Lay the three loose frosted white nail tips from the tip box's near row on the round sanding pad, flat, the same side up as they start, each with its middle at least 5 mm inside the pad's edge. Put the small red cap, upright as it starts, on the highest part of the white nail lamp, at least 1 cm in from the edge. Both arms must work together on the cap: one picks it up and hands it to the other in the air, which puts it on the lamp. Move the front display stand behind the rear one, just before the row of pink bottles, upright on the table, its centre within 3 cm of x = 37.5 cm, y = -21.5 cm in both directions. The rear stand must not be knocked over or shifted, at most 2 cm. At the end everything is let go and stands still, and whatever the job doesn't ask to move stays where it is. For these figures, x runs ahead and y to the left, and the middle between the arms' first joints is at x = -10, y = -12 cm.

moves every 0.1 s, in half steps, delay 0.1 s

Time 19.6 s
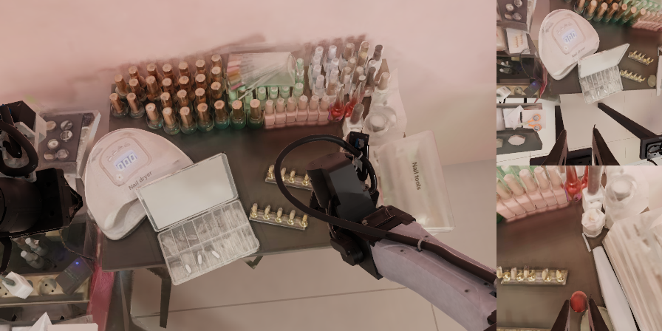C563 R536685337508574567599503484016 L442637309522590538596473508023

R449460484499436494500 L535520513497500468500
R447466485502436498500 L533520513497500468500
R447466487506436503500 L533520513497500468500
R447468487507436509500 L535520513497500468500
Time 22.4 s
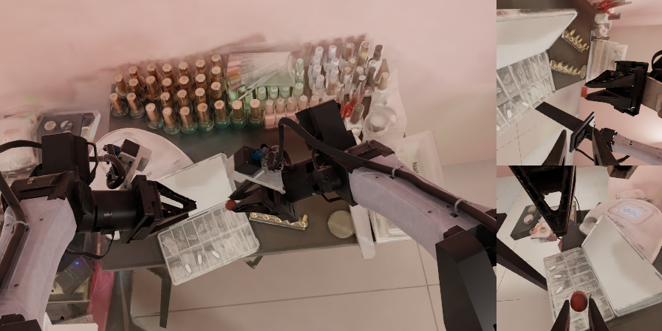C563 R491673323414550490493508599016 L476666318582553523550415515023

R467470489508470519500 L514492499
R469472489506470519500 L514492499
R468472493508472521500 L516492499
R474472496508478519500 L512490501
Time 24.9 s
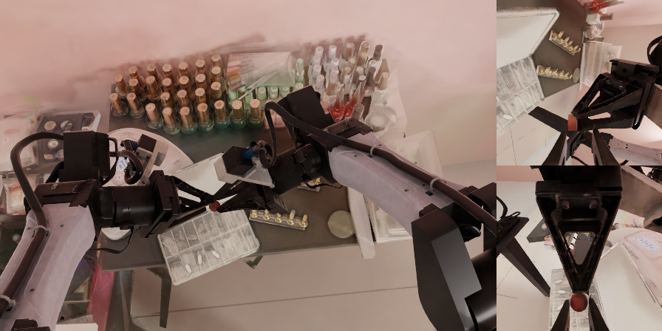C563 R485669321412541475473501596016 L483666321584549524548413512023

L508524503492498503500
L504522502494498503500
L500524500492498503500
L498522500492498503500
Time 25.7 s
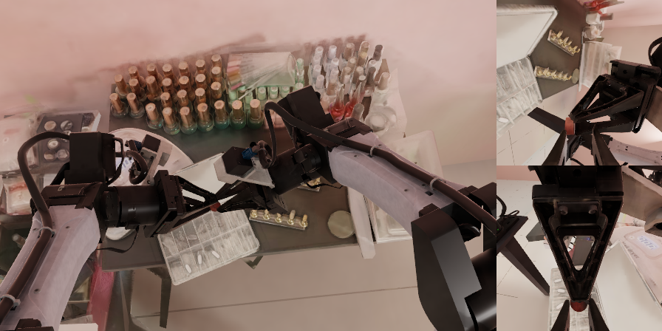C563 R485669321413542475473501596016 L484667321584549524547413513023

L498518500494498503500
L500516500
R500496498 L500512500
R498494498 L500508500
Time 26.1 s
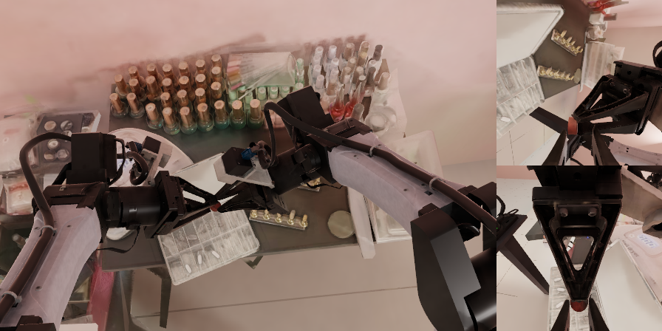C563 R485670321413543475473501596016 L484668321583550524548414515023

R498494498 L498506500
R500496500
R500496500 L498496502
R500496500 L498496502
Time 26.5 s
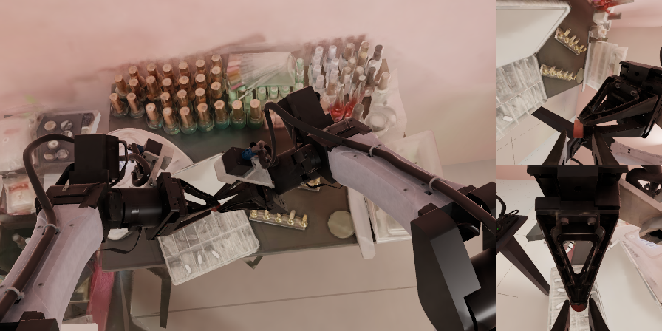C563 R485669321413542475473501596016 L484669321583551523549414516023

L500496502
R500496500 L500496500
R500496500 L500496502
L500496500
L500496500
L500496500
L502496500
R498496500 L500498500502502500484
L500500500502502500484
L498500502502500500494
hold
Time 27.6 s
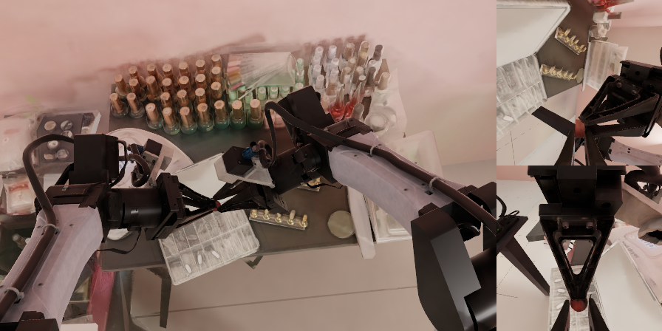C563 R485669321413542475473501596016 L484669321583551523549414516008

hold
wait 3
R500498500500500500517
R500498498500500500517
R500502498500500498509
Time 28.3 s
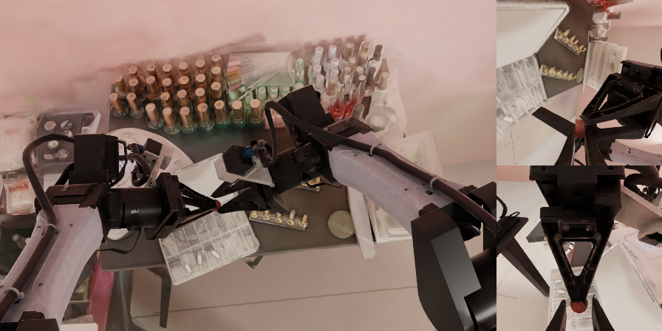C563 R485668321412540474472501596027 L484669321583551523549414516008

R502510498
R504510500
R504510500
R504510500
R504510500
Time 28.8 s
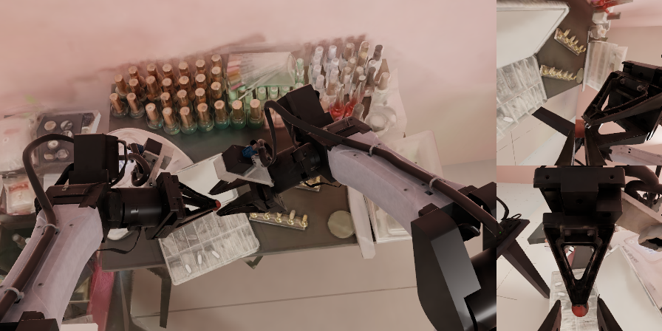C563 R484668321412540474472501596031 L484669321583551523549414516008

R531500509 L496496498
R559490515 L490494495
R564480528508500501500 L486492495
R553482535519508494500 L462482501502498502500
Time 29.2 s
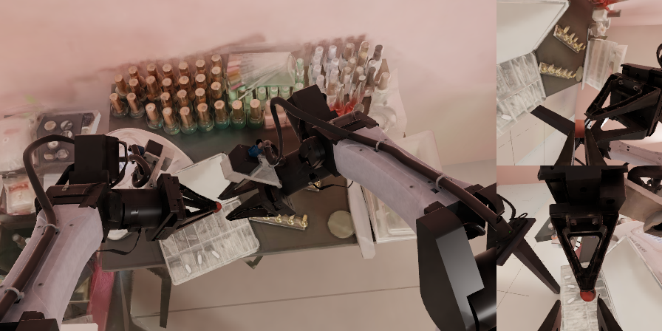C563 R490667320414543472473509596031 L484669320583551522548414517008

R536492527522514480500 L443468507504494502500
R531496517517520469500 L428466538516488503500
R533492511513524465500 L427474560522484504500
R531500509507522468500 L439486557516484503500
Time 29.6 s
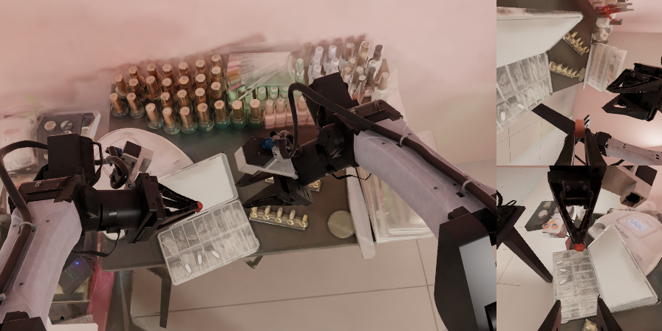C563 R495665324417552482479501598031 L476667321582552526547414521008

R533510509505524466500 L441492559512482501500
R534514507503524464500 L436490563512478501500
R530510503503522468500 L439490557508478501500
R530506501505524466500 L437490557506478501500
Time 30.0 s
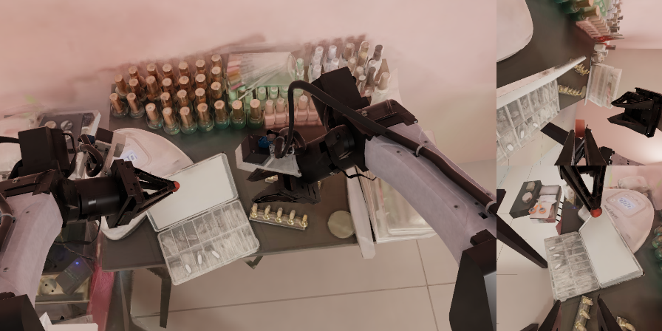C563 R500665326425566492490500599031 L467668329578550537546414519008

R532508501505524464500 L432490562506476501500
R530508501503522468500 L437492559506478501500
R532508503505524468500 L435494559504476500500
R534506507505526466500 L431496560504474500500
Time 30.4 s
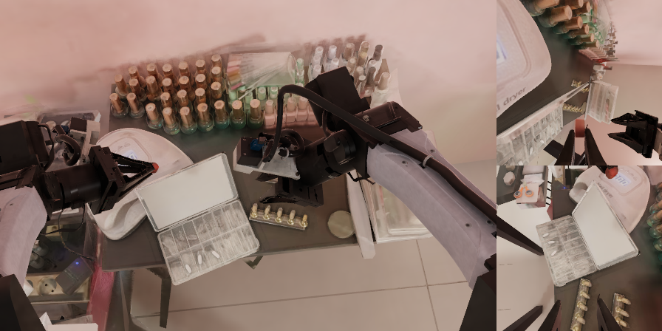C563 R503666326436577501499499600031 L458668338574548547544413520008

R532502505507524468500 L433496556504474500500
R532500507507522470500 L442510547496476500500
R529496511508522473500 L453522538492480499500
R525492512510520475500 L457526534492484501500
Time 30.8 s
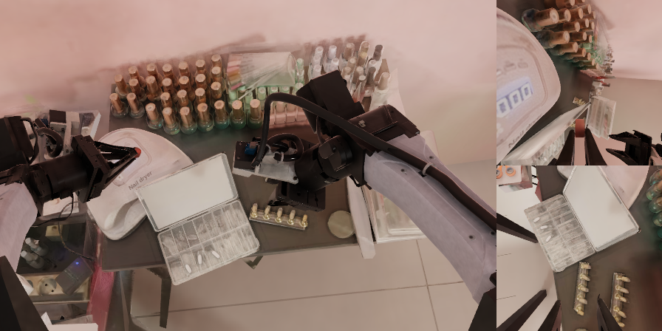C563 R507668325450586506509498600031 L450670345569546556541412522008

R521486514512518479500 L459524529492486503500
R517482513511514485500 L466512525496488504500
R517482513511514487500 L472508522498490504500
R515480513509512487500 L476508518498492504500
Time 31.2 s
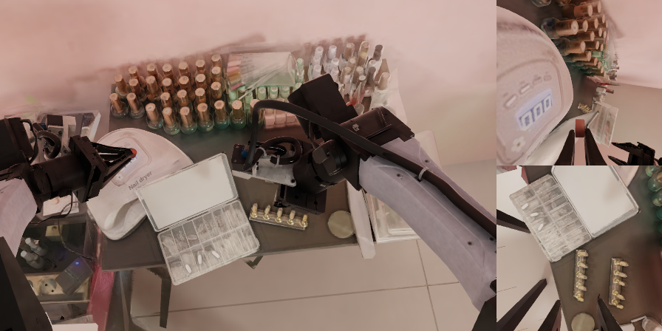C563 R510669326461591511515495599031 L447674347567548556539412528008

R515480513509512487500 L477512516496492504500
R513480515511512487500 L477512516496494506500
R515484513509512487500 L477512516496494506500
R515486511509512485500 L479512516496494506500
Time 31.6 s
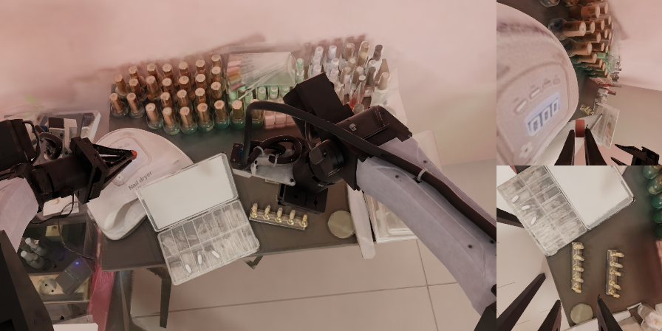C563 R511669326468594514519492598031 L447677348567549556539413531008

R511484513509510491500 L479508512497494506500
R507486511508508495500 L481502512499494506500
R505486510506506497500 L481498512499496506500
R503486508506504499500 L481498512500496504500
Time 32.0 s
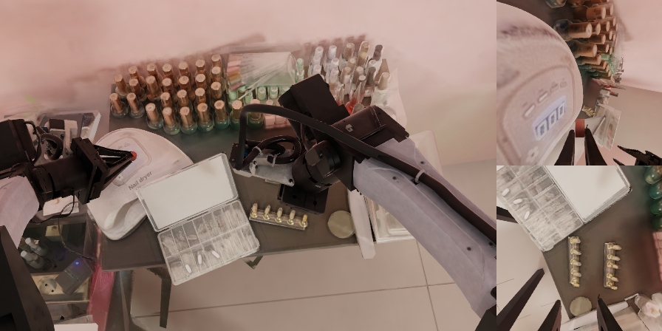C563 R513669327473595516522489597031 L446679348566550555539414532008

R501486508506502501500 L483496513500496504500
R501486508506502501500 L483496511502496504500
R499486508 L485498509502496504500
R499488506 L490500505
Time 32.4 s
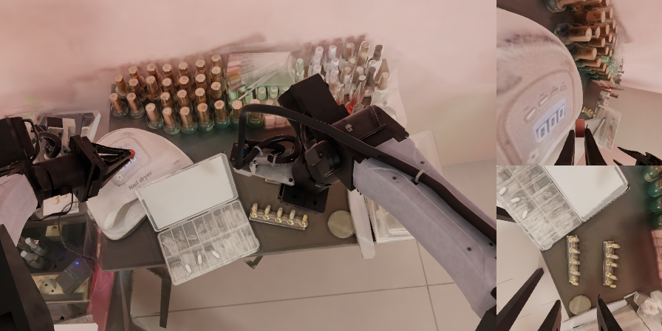C563 R513668327474595517522489597031 L445678349566551556539414533008

R500490504 L494500503
R500494502 L496498504
L498500502
hold
